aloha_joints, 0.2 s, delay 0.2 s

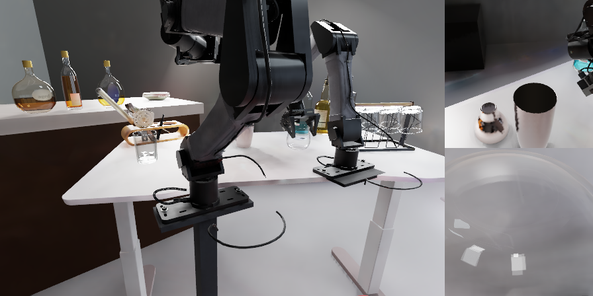R joints -8 106 72 -85 2 0, 207 -260 64, -49 5 -87, -13 -99 1, 91. L joints 2 36 49 -30 50 14, 215 113 325, 65 -74 -21, -75 -66 0, 92. Camera -427 393 276, 86 -42 -30, -44 -90 0
[0.040, 0.636, 0.863, -0.532, 0.879, 0.247, 1.00, -0.144, 1.851, 1.256, -1.482, 0.029, -0.003, 0.99]

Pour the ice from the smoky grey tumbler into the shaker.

[0.045, 0.652, 0.883, -0.569, 0.861, 0.267, 1.00, -0.143, 1.822, 1.252, -1.517, 0.029, -0.001, 1.00]
